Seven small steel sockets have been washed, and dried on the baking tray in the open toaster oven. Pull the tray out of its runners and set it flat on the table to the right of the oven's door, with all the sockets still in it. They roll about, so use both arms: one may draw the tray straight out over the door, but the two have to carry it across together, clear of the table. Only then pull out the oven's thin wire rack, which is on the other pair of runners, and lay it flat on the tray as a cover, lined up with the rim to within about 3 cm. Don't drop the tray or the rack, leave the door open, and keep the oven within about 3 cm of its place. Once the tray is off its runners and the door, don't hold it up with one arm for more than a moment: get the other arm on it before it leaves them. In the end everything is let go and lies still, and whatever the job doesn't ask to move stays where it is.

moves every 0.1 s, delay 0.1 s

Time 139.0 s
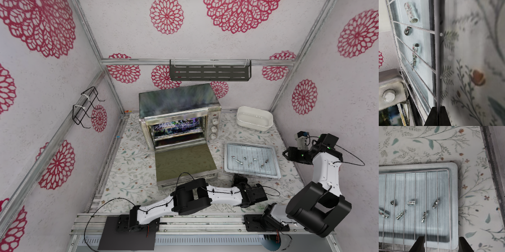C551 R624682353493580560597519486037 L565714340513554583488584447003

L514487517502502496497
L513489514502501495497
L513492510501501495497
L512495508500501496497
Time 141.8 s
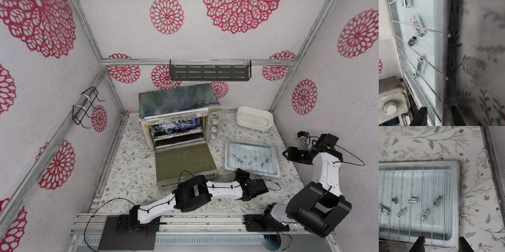C551 R624682353493580560597519486037 L569714346515556582488583446026

L498495482
L496492478
L495483476
L492474478
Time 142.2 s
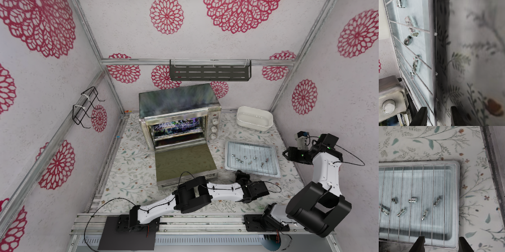C551 R624682353493580560597519486037 L569715342515557581487582445026

L488460483
L486444487
L487441490502498497500
L488446492503498497500
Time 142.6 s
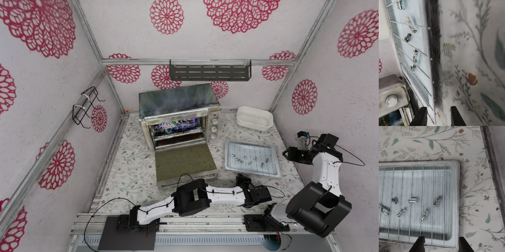C551 R624682353493580560597519486037 L567710337515558580485581444026

L491462494502499498500
L494474495
L496479495
L497479496502500498500
